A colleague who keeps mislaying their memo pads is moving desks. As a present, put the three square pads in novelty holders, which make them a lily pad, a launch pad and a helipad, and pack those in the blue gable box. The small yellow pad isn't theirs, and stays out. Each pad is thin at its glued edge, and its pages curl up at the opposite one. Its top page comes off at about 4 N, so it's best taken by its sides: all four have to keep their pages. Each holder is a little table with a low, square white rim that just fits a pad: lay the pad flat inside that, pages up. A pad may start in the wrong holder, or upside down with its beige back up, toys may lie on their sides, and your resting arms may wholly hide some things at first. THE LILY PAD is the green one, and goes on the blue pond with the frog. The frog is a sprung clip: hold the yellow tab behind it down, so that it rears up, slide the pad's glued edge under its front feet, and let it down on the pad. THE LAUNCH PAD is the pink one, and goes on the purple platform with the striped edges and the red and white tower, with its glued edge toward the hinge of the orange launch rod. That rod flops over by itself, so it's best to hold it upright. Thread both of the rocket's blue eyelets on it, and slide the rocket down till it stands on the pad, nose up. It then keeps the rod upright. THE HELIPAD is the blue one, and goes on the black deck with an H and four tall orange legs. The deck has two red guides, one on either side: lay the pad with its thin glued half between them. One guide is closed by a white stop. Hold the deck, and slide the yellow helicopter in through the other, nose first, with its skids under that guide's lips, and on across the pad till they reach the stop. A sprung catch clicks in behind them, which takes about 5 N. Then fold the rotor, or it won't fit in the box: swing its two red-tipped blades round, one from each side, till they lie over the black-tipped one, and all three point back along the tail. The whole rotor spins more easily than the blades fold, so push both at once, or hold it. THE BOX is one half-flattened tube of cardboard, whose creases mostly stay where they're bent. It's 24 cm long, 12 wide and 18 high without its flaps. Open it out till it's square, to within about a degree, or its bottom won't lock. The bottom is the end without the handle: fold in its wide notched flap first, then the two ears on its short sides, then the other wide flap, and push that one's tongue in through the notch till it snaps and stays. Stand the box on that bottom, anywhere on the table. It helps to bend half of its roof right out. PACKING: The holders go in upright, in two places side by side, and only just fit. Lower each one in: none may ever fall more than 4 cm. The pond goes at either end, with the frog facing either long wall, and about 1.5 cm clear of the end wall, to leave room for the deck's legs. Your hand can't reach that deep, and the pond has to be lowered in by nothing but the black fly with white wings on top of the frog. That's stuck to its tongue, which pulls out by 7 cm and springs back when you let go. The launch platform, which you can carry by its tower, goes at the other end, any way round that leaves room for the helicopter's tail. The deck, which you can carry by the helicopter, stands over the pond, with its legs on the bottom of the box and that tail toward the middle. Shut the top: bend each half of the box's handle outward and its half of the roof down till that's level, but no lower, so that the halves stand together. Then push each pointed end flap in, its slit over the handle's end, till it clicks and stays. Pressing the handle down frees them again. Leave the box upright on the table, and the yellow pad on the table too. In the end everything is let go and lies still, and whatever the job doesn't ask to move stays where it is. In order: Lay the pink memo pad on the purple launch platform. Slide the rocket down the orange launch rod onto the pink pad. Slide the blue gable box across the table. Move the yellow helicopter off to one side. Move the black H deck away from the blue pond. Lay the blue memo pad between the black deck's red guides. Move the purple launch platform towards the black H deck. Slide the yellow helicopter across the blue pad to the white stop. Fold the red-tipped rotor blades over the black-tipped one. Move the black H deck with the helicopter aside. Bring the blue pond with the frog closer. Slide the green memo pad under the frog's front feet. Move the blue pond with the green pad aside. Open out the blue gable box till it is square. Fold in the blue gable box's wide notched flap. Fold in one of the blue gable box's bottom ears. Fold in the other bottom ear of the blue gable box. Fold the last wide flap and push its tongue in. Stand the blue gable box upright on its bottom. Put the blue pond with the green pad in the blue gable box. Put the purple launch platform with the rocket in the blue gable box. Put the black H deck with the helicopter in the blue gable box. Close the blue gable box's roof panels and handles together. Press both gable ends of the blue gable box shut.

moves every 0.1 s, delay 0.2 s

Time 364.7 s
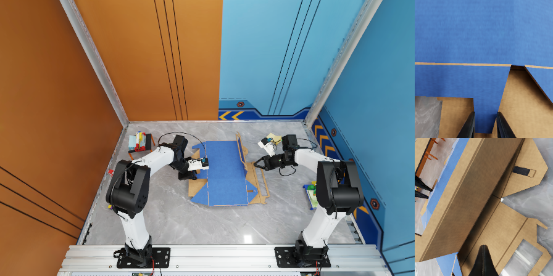C549 R553700378425562522564559549000 L484707367546589502504500400025

R506520473471517501500
R506520473471517501500
R505520472471517500500
R505520472471517500500
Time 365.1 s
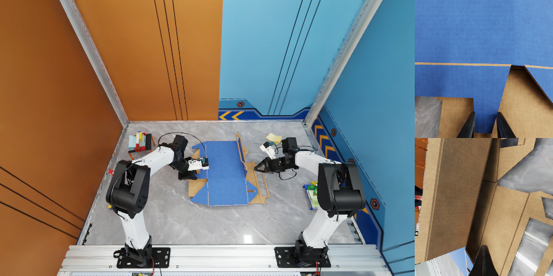C549 R553702374426565519567570524000 L484707367546589502504500400025

R501523476476514500500
R498526479480511499500
R495528484486507498500
R494528490491504498500
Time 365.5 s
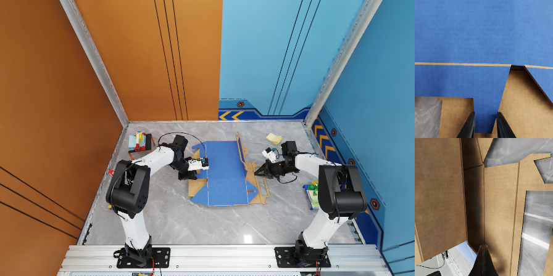C549 R553704368427566515567574499000 L484707367546589502504500400025

R496529493494503498500
R498530494494503497500
R501530493494502497500
R504530493494502497500
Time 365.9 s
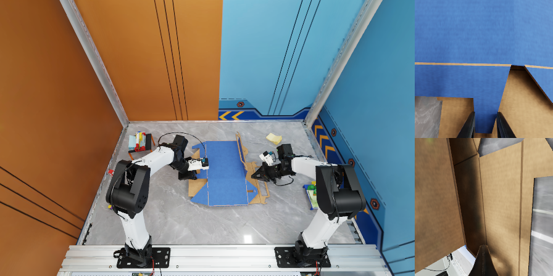C549 R549707367426566514566575494000 L484707367546589502504500400025

R506529493494502497500
R506529492494502496500
R506530491494501496500
R506530490494501496500
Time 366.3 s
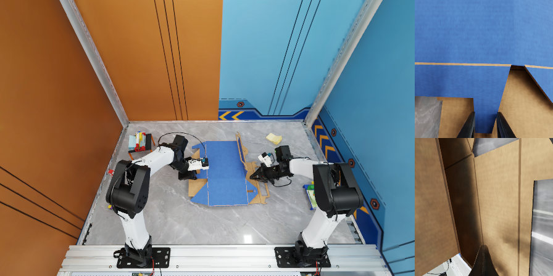C549 R548710367426566515566575493000 L484707367546589502504500400025

R506530490493501497500
R506528489493501497500
R506524490494501497500
R506522489494501497500
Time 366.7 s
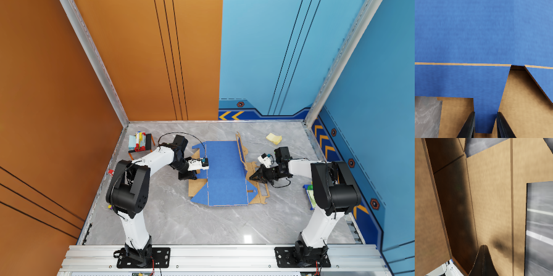C549 R548713368427566515566575493000 L484707367546589502504500400025

R506521489494501497500
R506521489493501497500
R506521489493501497500
R506521488493501497500
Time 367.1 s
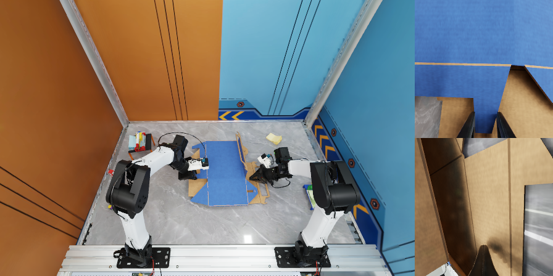C549 R548713368427566515566575493000 L484707367546589502504500400025

R506521488493501497500
R506521488493501497500
R506521488493501497500
R506521489493501497500
R506518490494501497500
R505513492496500497500
R505513492496500497500
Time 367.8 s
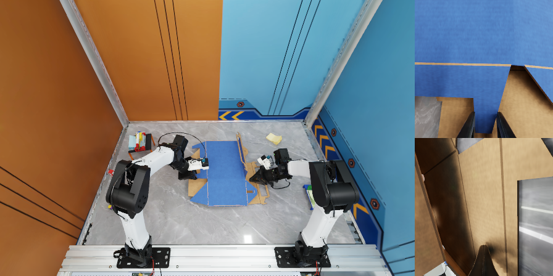C549 R548715367427566514566575492000 L484707367546589503503501400025

R505513492496500497500
R505513492496500497500
R505513492496500497500
R505513492496500497500
R504513492496500497500
R503512492496500497500
R504511492496501496500
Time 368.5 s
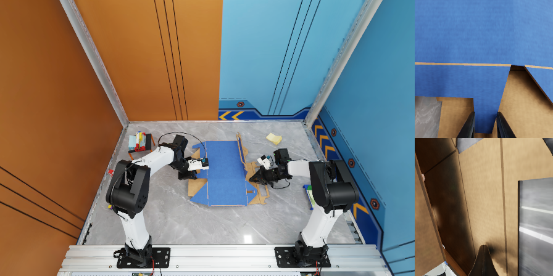C549 R548715367426566514565575492000 L484707367546589503503501400025

R505512493496501496500
R505512493495501496500
R505511493496501496500
R505511493496501496500
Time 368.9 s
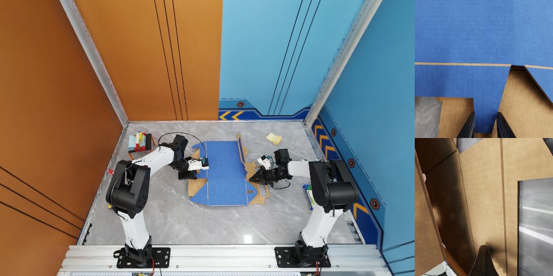C549 R548715367425565514565576492000 L484707367546589503503501400025

R505511494496501496500
R505511493496501496500
R505511493496501496500
R505511493496501496500
R505511493496501496500
R505511493496501496500 L501495497
R505511494496501496500 L501491495
R505511494496501495500 L501486494
R505511494496501495500 L500483492
R505511494496501495500 L499483491
R505511494496501495500 L498483490
R505511494496501495500 L498485487
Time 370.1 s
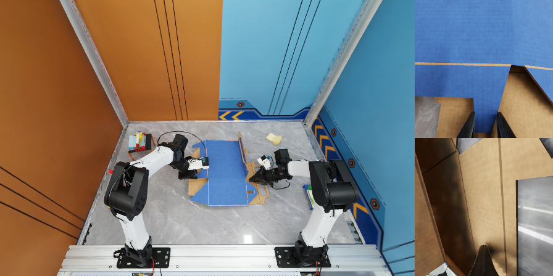C549 R548715367425565514564576492000 L485703366547588503504502400025

R506511495496501495500 L497486485
R506511495496501495500 L497487483
R506511495496501495500 L496488482499503502490
R506511495496502495500 L495491481499503502490
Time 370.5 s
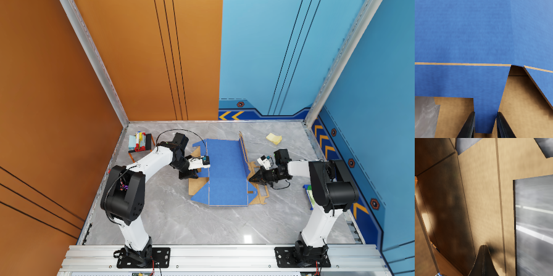C549 R548715367425565513564576492000 L486699364548588504505502400025

R506511495496502495500 L494493480499503503490
R506511495496502495500 L493496480499503503490
R506511495496502495500 L493499481499503503490
R506511495496502495500 L492501482499503504490
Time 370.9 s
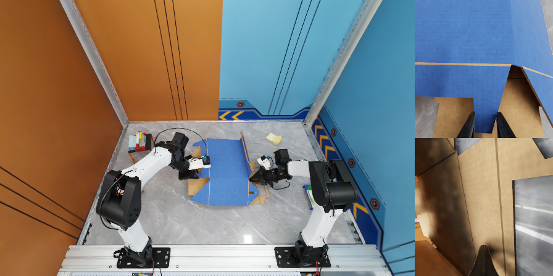C549 R548715367425565513564576493000 L487694361549587504506502400025

R506511495496502495500 L492503484499503504490
R506511495496502495500 L492504487499503504490
R506511495496502495500 L492506489499503504490
R506511495496502495500 L492506490499503504490
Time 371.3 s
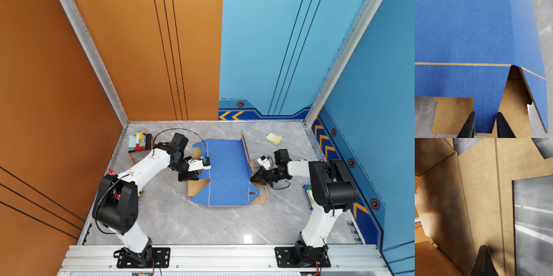C549 R548715367425565513564576493000 L487692358550587504506502400025

R506511495496502495500 L492506490499503504490
R506511495496502495500 L492507490499503504490
R506511495496502495500 L492507491499503504490
R506511495496502495500 L492507491499503504490
R506511495496502495500 L492507491499503504490
R506511495496502495500 L492507491499503504490
R506511495496502495500 L492507491499503504490
R506511495496502495500 L493507492499503504490
R507511495496502495500 L494506493499503504490
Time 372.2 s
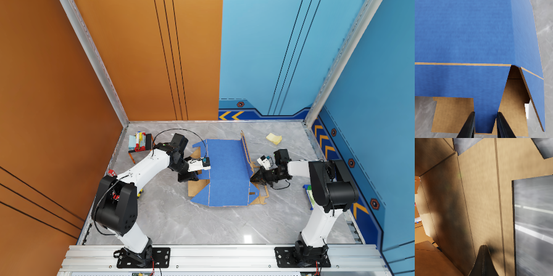C549 R548715367425565513564576493000 L486692357550587504506502400025

R506511495496502495500 L495505495499503503490
R506511495496502495500 L496504495499503503490
R506511495496502495500 L496504495499503503490
R506511495496502495500 L497504495499503503490
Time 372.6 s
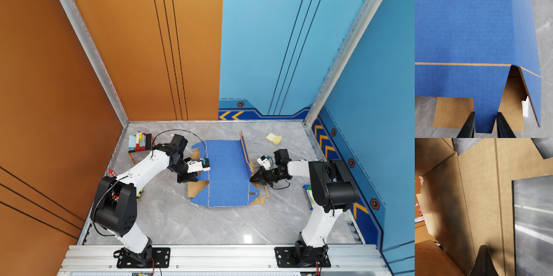C549 R548715367425565513564576493000 L486693357548587504506502400025

R506511495496502495500 L497504495499503502490
R506511495496502495500 L497504496499503502490
R507511495496502495500 L497504496499503502490
R507511495496502495500 L497503496499503502490
R506511495496502495500 L497503496499503502490
R506511495496502495500 L497503496499503502490
R506511495496502495500 L497503496500503502490
R506511495496502495500 L497503496499503502490
R506511495496502495500 L498503496
R506511495496502495500 L498503497
R506511495496502495500 L499503497
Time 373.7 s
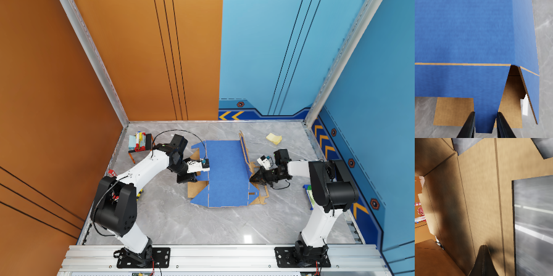C549 R548715367425565513564576493000 L485693356548588504505501400025

R506511495496502495500 L499503497
R506511495496502495500 L499502497
R507511495496502495500 L499503497
R507511496496502495500 L499503497
R506511495496502495500 L499502498
R506511495496502495500 L499503497
R506511495496502495500 L499503497
R506511495496502495500 L499502498
R507511495496502495500 L499503498
R506511495496502495500 L499502498
R506511495496502495500 L499502498
R506511495496502495500 L499502498
R507511495496502495500 L499502498
R507511495496502495500 L499502498
R506511495496502495500 L500502498
R506511495496502495500 L500502499
R506511495496502495500
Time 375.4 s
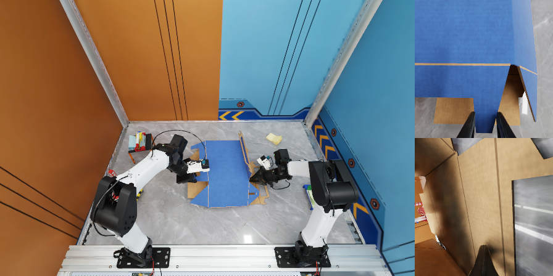C549 R548715367425565513564576493000 L485693356547588503504501400025

R506511495496502495500
R506511495496502495500
R506511495496502495500 L501499496
R507511495496502495500 L500496491
R507511495496502495500 L500495487
R506511495496502495500 L499493483
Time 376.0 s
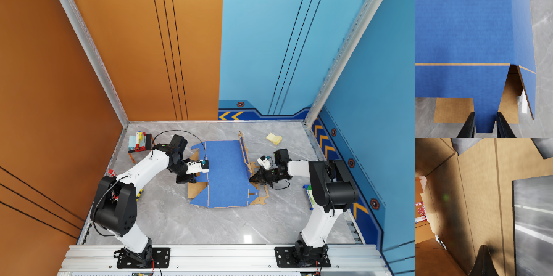C549 R548715367425565513564576493000 L484693355547588502504501400025

R506511495496502495500 L500493481
R506511495496502495500 L501494482
R506511495496502495500 L501495483
R507511495496502495500 L501497483
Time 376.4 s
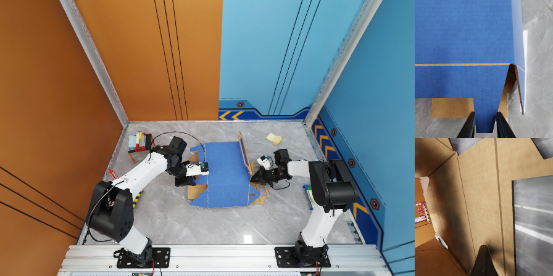C549 R548715366425565513564576493000 L484692351547588501503500400025

R507511495496502495500 L501498483
R506511495496502495500 L501499483
R506511495496502495500 L501500484
R506511495496502495500 L501500484
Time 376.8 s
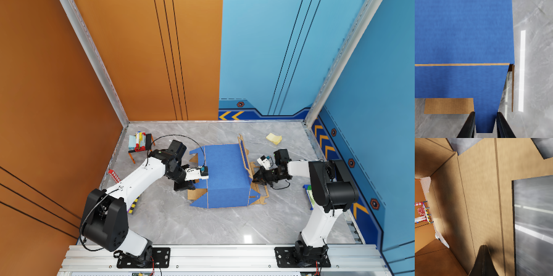C549 R548715366425565513564576493000 L484690345547588501503500400025

R507511495496502495500 L502501485
R506511495496502495500 L503501487
R506511495496502495500 L503501489
R506511495496502495500 L502501494
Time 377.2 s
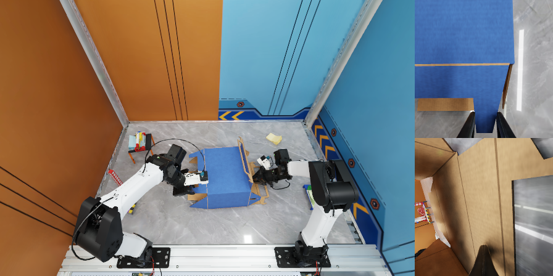C549 R548715366425565513564576493000 L483690340546589501503500400025

R506511496496502495500 L502502494
R506511495496502495500 L502502494
R507511496496502495500 L502502491
R507511496496502495500 L502502493
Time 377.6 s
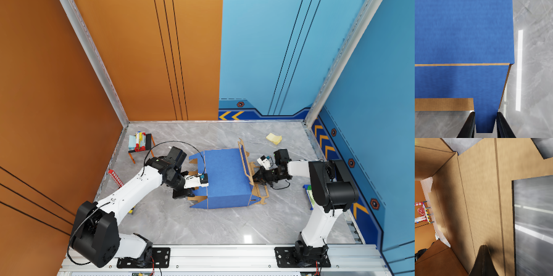C549 R548715366425565513564576493000 L483690337546589501502500400025

R506511495496502495500 L502502496
R506511495496502495500 L502502499
R506511495496502495500 L502502500
R507511496496502495500 L502502500
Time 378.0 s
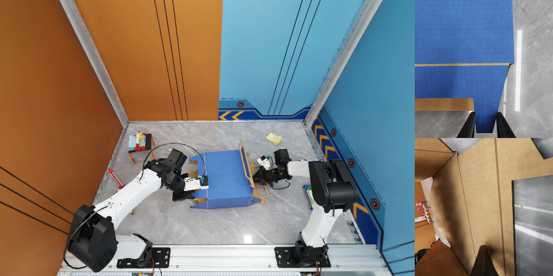C549 R548715366425565513564576493000 L484690335547588501502500400025

R507511495496502495500 L502502500
R506511495496502495500 L502502501
R506511495496502495500 L502502502
R506511495496502495500 L501502503
R506511495496502495500 L501502502
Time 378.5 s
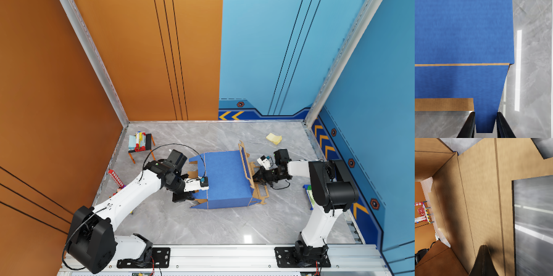C549 R548715366425565513564576493000 L484690334547589501502500400025

R506511495496502495500 L501502502
R506511495496502495500 L501502502
R507511496496502495500 L501502502
R507511495496502495500 L501502503
R506511495496502495500 L501502503
R506511495496502495500 L501502503
R506511495496502495500 L501502503
R506511495496502495500 L501502503
R506511495496502495500 L501502503
R507511496496502495500 L501502503
R507511495496502495500 L501502503
R506511495496502495500 L501502503
R506511495496502495500 L501502503
R506511495496502495500 L501502503
R506511495496502495500 L500502503
R506511495496502495500 L500502503
R506511495496502495500 L501502503
R507511495496502495500 L501502503
R507511495496502495500 L500502503
R506511495496502495500 L500502503
R506511495496502495500 L501502503
R506511495496502495500 L501502503
R506511495496502495500 L500502503
R506511495496502495500 L500502503
R506511495496502495500 L501502503
R507511495496502495500 L501502503
R507511495496502495500 L500502503
R506511495496502495500 L501502503
R506511495496502495500 L500502503
R506511495496502495500 L500502505
R506511495496502495500 L500502508
R506511495496502495500 L500502508
R507511495496502495500 L500501508
R506511495496502495500 L500501508
R506511495496502495500 L500501508
R506511495496502495500 L500501508
R507511496496502495500 L500501508
R507511496496502495500 L500502508
R506511495496502495500 L500501508
R506511495496502495500 L500501508
R506511495496502495500 L500501507
R507511495496502495500 L500501508
R506511495496502495500 L500501508
R506511495496502495500 L500501508
R506511495496502495500 L500501508
R506511495496502495500 L500501508
R506511495496502495500 L500501507
R507511495496502495500 L500501508
R507511495496502495500 L500501507
R506511496496502495500 L500501507
R506511495496502495500 L500501508
R506511495496502495500 L500501508
R506511495496502495500 L500501507
R506511495496502495500 L500501508
R506511495496502495500 L500501507
R507511495496502495500 L500501507
R506511495496502495500 L500501508
R506511495496502495500 L500501508
R506511495496502495500 L500501508
R506511495496502495500 L500501508
R506511495496502495500 L500501507
R506511495496502495500 L500501508
R506511495496502495500 L500501508
R507511495496502495500 L500501508
R507511495496502495500 L500501508
R506511495496502495500 L500501508
R506511495496502495500 L500501507
R506511495496502495500 L500501507
R507511496496502495500 L500501508
R506511495496502495500 L500501508
R506511495496502495500 L500501508
R506511495496502495500 L500501509
R506511495496502495500 L500501510
R507511495496502495500 L500501510
R506511495496502495500 L500501510
R506511495496502495500 L500501509
R506511495496502495500 L500501508
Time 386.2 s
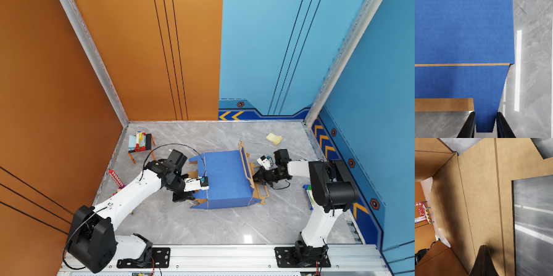C549 R548715366425564513564576493000 L484690335547588501503500400025

R506511495496502495500 L500501508
R506511495496502495500 L500501508
R507511495496502495500 L500501508
R507511496496502495500 L500501508
R506511495496502495500 L500501508
R506511495496502495500 L500501508
R506511495496502495500 L500501508
R506511495496502495500 L500501508
R506511495496502495500 L500501508
R506511495496502495500 L500501508
R507511495496502495500 L500501508
R507511496496502495500 L500501508
R506511495496502495500 L500501508
R506511495496502495500 L500501508
R506511495496502495500 L500501508
R506511495496502495500 L500501508
R506510496496502495500 L500501508
R506511495496502495500 L500501508
R506511495496502495500 L500501508
R507511495496502495500 L500501508
R506511495496502495500 L500501508
R506511495496502495500 L500501508
R506511495496502495500 L500501508
R506511496496502495500 L500501508
R506511495496502495500 L500501508
R506511495496502495500 L500501508
R507511495496502495500 L500501508
R507511496496502495500 L500501508
R506511495496502495500 L500501508
R506511495496502495500 L500501508
R506511495496502495500 L500501508
R507511495496502495500 L500501508
R506511495496502495500 L500501508
R506511495496502495500 L500501508
R506511495496502495500 L500501508
R507511495496502495500 L500501508
R506511495496502495500 L500501508
R507511495496502495500 L500501509
R506511495496502495500 L500501509
R506511495496502495500 L500501509
R506511495496502495500 L500501508
R506511495496502495500 L500501508
R506511495496502495500 L500501508
R506511495496502495500 L500501508
R506511495496502495500 L500501508
R507511495496502495500 L500501508
R506511495496502495500 L500501508
R506511495496502495500 L500501508
R506511495496502495500 L500501508
R506511495496502495500 L500501508
R506511495496502495500 L500501508
R506511495496502495500 L500501508
R506511495496502495500 L500501508
R506511495496502495500 L500501508
R506511495496502495500 L500501508
R507511495496502495500 L500501508
R506511495496502495500 L500500508
R506511495496502495500 L500501508
R506511496496502495500 L500501508
R507511495496502495500 L500501508
R506511495496502495500 L500500508
R506511495496502495500 L500500508
R506511495496502495500 L500501508
R506511495496502495500 L500500508
R507511496496502495500 L500500508
R506511495496502495500 L500501508
R506511495496502495500 L500500508
R506511495496502495500 L500500508
R506511496496502495500 L500501508
R507511495496502495500 L500501508
R506511495496502495500 L500500508
R506511495496502495500 L500500508
R506511495496502495500 L500500508
R506511495496502495500 L500500508
R506511496496502495500 L500500508
R506511495496502495500 L500500508
R507511495496502495500 L500500508
R507511496496502495500 L500500508
R506511495496502495500 L500500509
R506511495496502495500 L500500509
R506511495496502495500 L500500509
R507511495496502495500 L500500509
R506511495496502495500 L500500509
R506511495496502495500 L500500509
R506511495496502495500 L500500508
R507511496496502495500 L500500508
R506511495496502495500 L500500508
R506511495496502495500 L500500508
R506511495496502495500 L500500508
R507511495496502495500 L500500508
R506511495496502495500 L500500508
R506511495496502495500 L500500508
R506511495496502495500 L500500508
R507511495496502495500 L500500508
R506511495496502495500 L500500508
R506511495496502495500 L500500508
R506511495496502495500 L500500508
R506511495496502495500 L500500508
R506511495496502495500 L500500508
R506511495496502495500 L500500508
R507511495496502495500 L500500508
R506511495496502495500 L500500508
R506511495496502495500 L500500508
R506511496496502495500 L500500508
R506511495496502495500 L500500508
R506511495496502495500 L500500508
R507511495496502495500 L500500508
R506511495496502495500 L500500508
R506511495496502495500 L500500508
R506511495496502495500 L500500508
R506511495496502495500 L500500508
R506511495496502495500 L500500508
R506511495496502495500 L500500508
R506511495496502495500 L500500508
R507511495496502495500 L500500508
R507511495496502495500 L500500508
R506511495496502495500 L500500508
R506511495496502495500 L500500508
R506511495496502495500 L500500508
R506511495496502495500 L500500508
R506511495496502495500 L500500510
R506511495496502495500 L499500513
R506511495496502495500 L499500513
R506511495496502495500 L500500511
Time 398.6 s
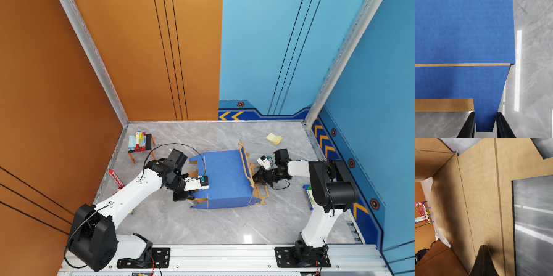C549 R548715367425564513564576493000 L484691335547588501503499400025

R506511495496502495500 L500500508
R506511495496502495500 L500500508
R507511496496502495500 L500500508
R507511495496502495500 L500500508
R506511495496502495500 L500500505
R506511495496502495500 L500500502
R506511495496502495500
R507511495496502495500
R506511495496502495500
R506511495496502495500
R506511495496502495500
R507511495496502495500
R506511495496502495500
R506511495496502495500
R506511495496502495500
R507511495496502495500
R506511495496502495500
R506511495496502495500
R506511495496502495500
R506511495496502495500
R506507495496502495500 L500500502501499500523
R506504495496502495500 L500500502501499500523
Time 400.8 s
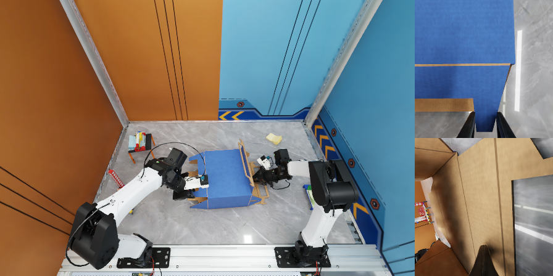C549 R548715367425564513564576493000 L484691336547588501503499400025

R506501495496502495500 L500499502501499500517
R506498495496502495500 L500495504
R506494495496502495500 L501495504
R506491495497502495500 L500495504
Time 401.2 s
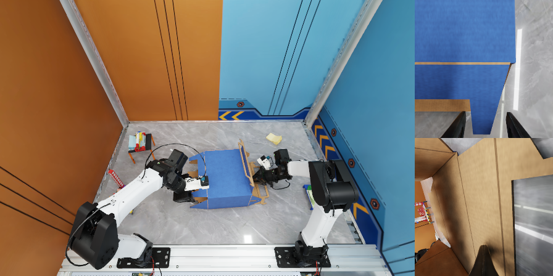C549 R548715366425565513564576492000 L484692336545589501504499400047

R505488496497501496500 L499488504
R504486498498501497500 L497482503
R500483500 L496476503502502497500
R498480502 L496470504503503495500
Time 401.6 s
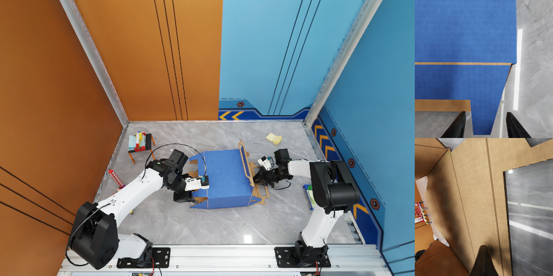C549 R549715365427568511567573489000 L484692336545589500504498400047

R490480502 L497471505503508490491
R483481504503500502500 L499474503502512485491
R477482504504500503500 L501477501502515481482
R474483505504499504500 L505478499502518479482
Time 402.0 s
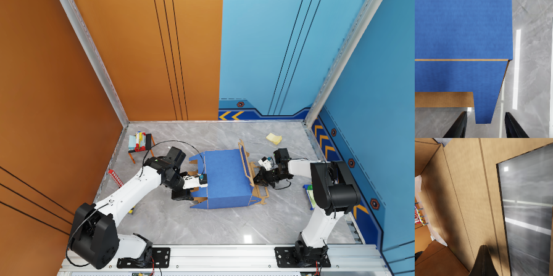C549 R549715364431571510570570487000 L482689336547588499503498400042

R473484505504500504500 L507479499502519477482
R473484506504500505500 L507478499502519477484
R473485506504500505500 L507478500503515481486
R473486506504500505500 L507478500503511486490
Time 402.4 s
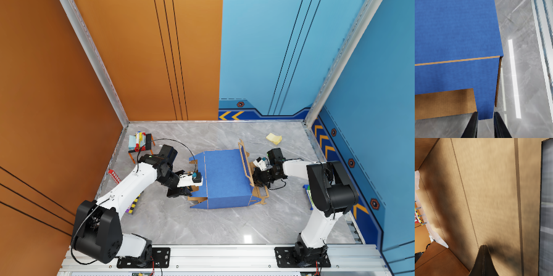C549 R543715363431572508571569488000 L481687336559580492490497401016

R473486506503500505500 L506480500504507490495
R473487505503501506500 L504482502503504492500
R479487506503501506500 L503484502502502493500
R483490507503501506500 L502484503502502494500
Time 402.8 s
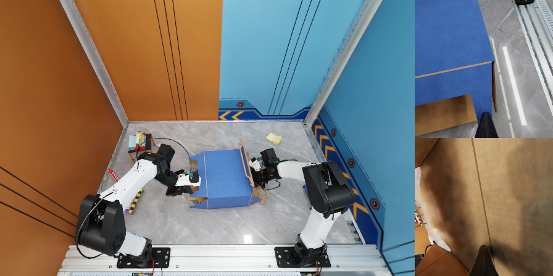C549 R537715362432573508572569489000 L482686336565575486481498402000

R485493506502500506500 L502485503502501494500
R487496506502500506500 L502485503502501494500
R489499505502500505500 L502485503502501494500
R491501503501500504500 L502485503502501494500
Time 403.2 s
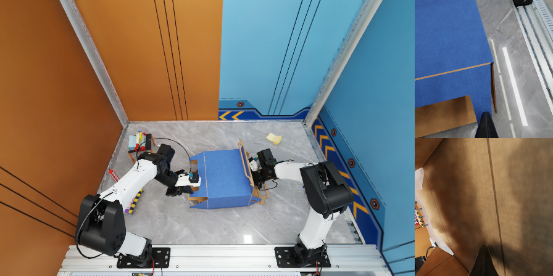C549 R533715363431572509571570489000 L483686336565574486480499402000

R493504501501500503500 L501485503502501495500
R494507501 L501485503502501495500
R495509500 L501485503502501495500
R497509499 L501485503502501495500
